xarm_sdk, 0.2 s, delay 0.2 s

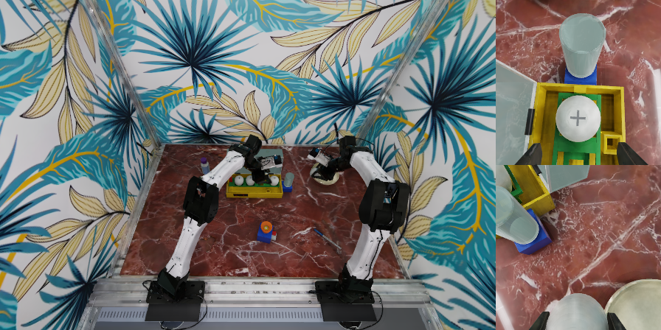R 464 -268 118, 29 48 -83, 85 -53 -1, 44. L 446 -50 108, 4 -64 -77, -100 -6 -1, 58. Camera -106 55 889, 62 -1 -78, 0 -100 1
right.set_servo_cartesian([464.1, -268.2, 118.1, -179.6, -34.0, 57.7])
right.set_gripper_position(399)
left.set_servo_cartesian([446.1, -49.9, 108.1, -179.6, -39.6, -86.8])
left.set_gripper_position(531)

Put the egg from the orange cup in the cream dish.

right.set_servo_cartesian([509.0, -302.8, 113.3, -179.7, -35.7, 53.4])
right.set_gripper_position(370)
left.set_servo_cartesian([446.1, -49.9, 108.0, -179.8, -39.7, -86.7])
left.set_gripper_position(534)
